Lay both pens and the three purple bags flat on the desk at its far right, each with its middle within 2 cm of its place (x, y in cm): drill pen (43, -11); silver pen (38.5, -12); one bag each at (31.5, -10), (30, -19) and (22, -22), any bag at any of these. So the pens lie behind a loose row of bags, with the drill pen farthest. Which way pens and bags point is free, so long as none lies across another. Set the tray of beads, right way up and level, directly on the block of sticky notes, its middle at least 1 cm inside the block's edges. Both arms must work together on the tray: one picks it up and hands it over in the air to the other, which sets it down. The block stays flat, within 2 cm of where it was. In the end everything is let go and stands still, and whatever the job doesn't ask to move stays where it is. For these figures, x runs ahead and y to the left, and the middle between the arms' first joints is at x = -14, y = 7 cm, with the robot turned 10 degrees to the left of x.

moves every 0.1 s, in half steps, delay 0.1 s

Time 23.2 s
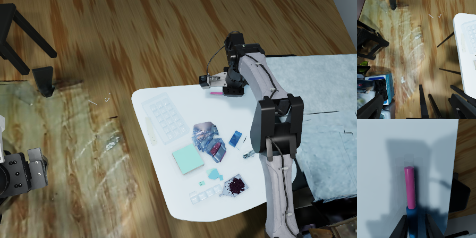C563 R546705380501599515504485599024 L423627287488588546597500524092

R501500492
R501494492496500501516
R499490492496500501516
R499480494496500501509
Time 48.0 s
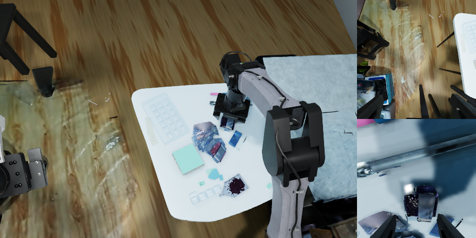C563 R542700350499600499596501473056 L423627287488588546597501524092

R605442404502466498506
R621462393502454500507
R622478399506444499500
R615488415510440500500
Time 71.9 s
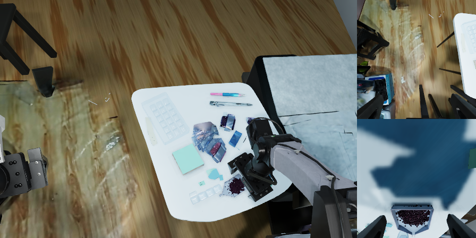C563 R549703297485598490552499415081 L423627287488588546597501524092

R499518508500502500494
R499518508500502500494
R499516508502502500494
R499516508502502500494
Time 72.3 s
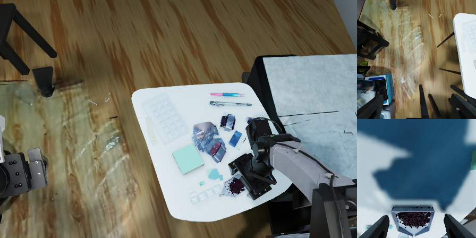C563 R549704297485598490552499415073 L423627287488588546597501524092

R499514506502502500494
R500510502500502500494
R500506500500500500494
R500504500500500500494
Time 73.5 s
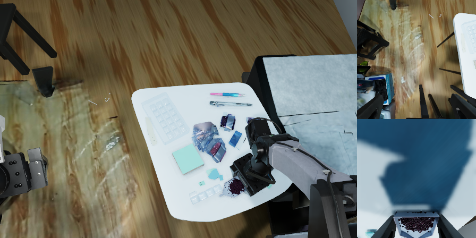C563 R548705298485598490551499414054 L423627287488588546597501524092

R500492500500500500507
R500480500
R500452502
R499424504
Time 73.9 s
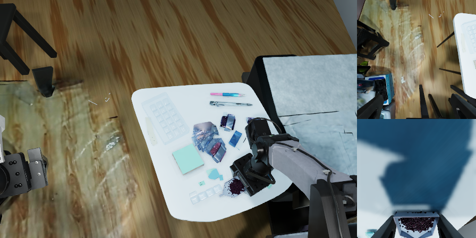C563 R548705298485598490551499414054 L423627287488588546597501524092

R498426502
R500438498
R502462486
R503470481494500499500
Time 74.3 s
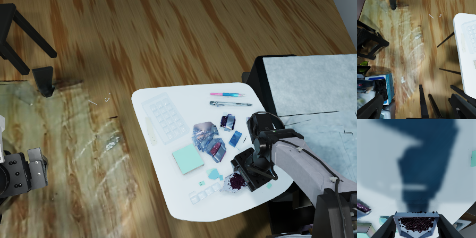C563 R548699300485599493551501414054 L423627287488588546597501524092

R502472487
R502472489
R501474492
R501480494
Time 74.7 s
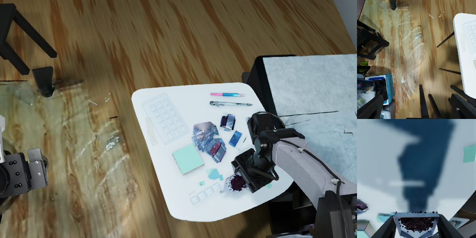C563 R548698299485598491551500414054 L423627287488588546597501524092

R501490492
R501498492
R501500496
hold
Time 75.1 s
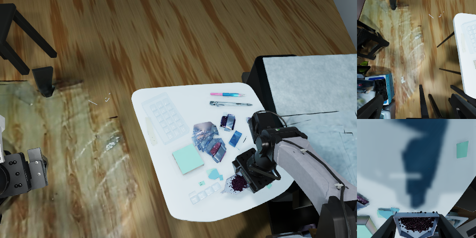C563 R548696298485598490551499414054 L423627287488588546597501524092

hold
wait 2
R482484511 L527518503504510497500
R465468520502502500500 L552536507509522496500
R445466532500506500500 L587556511515536493500
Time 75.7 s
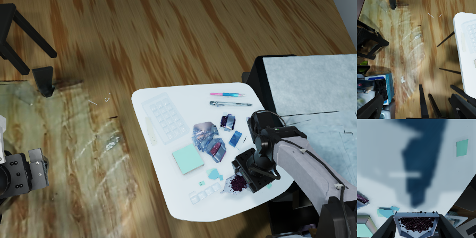C563 R547694299485598491552500414054 L425629286489588546597500523092

R435476534498510500500 L609556519525546492500
R432496528492512499500 L619556530533552492494
R432510526490514500500 L624558537537556491494
R441512525490514500500 L625558541539558489494
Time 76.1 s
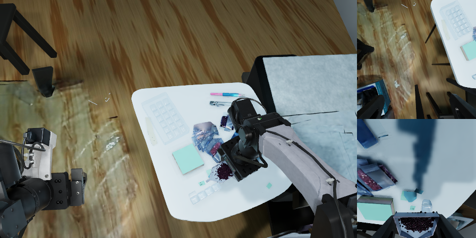C563 R536689305484599494552503414054 L442643285505586550600494501088

R451512523494514499500 L626556545539558489500
R472512515496510499500 L628554546540556487500
R487514508496508499500 L632552546542558486500
R497514505496506499500 L632548544542556484500
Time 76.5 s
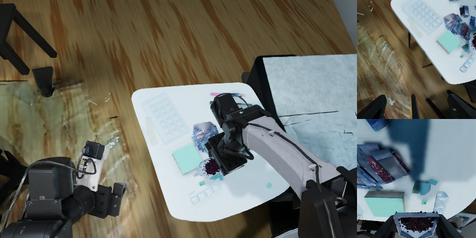C563 R529689308484598493548501412054 L462658287525581553595490470084

R497514507 L632544546544556482500
R497514507 L636542545546556482500
R499514504 L638546545544558482500
R498512502 L640546546543558480500
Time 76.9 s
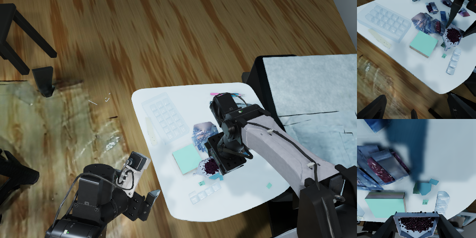C563 R528689308485598492546500411054 L482673290546573552582489444084

R499506504 L641540552545558478500
R499504504 L630526556545554478500
R499502504 L620512556545552478500
R497502505 L596494550543542478500
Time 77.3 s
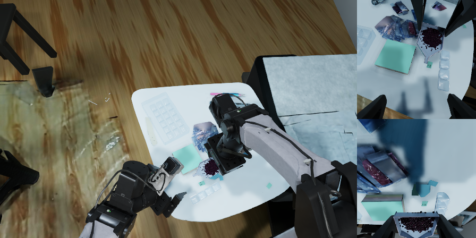C563 R528690308485598490546498411054 L500687294562566543563490423084

R499500504 L583484544537536481500
R499500504 L560464538533526482500
R499500504 L544456531528518485500
L530458521522514488500
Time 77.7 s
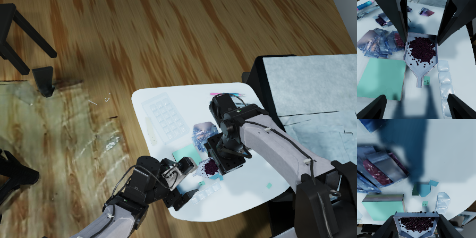C563 R528690308485598491546499411054 L509691299571558539552494415084

L523468514517510491500
L521472513513510494500
L520476511511508494500
L516480509509508494500
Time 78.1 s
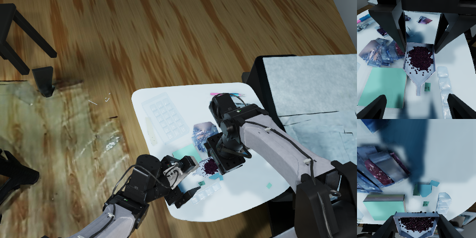C563 R528690309485598491546499411054 L511689300574555540550497413084

L511490504506504497500
L504498499
hold
hold
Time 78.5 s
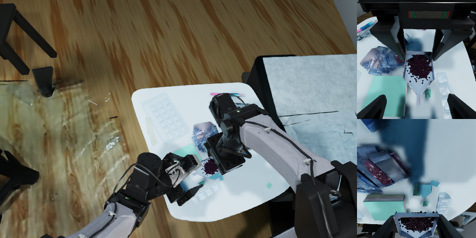C563 R528690309485598491546499411054 L512687301576552540547499412084

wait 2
L517506507500502500495
L531510513500502500495
L538512518
L523506516
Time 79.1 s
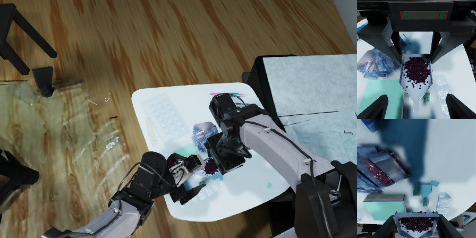C563 R528690309485598491546499411054 L516688301577552538545499410080

L516502520
L512502520500494500500
L514504520498494500500
L511504516498494500500
